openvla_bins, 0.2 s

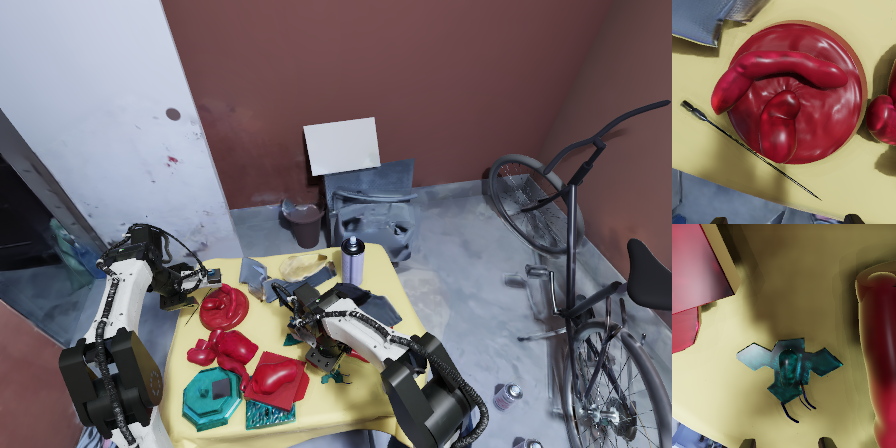R -12 331 812, 2 70 71, 56 -60 57, 28. L -364 181 870, 20 43 88, 21 86 -47, 51. Camera 889, -2 -70 -72

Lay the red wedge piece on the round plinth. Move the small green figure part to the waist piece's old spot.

128 128 128 128 128 128 75 128 128 128 128 128 128 142
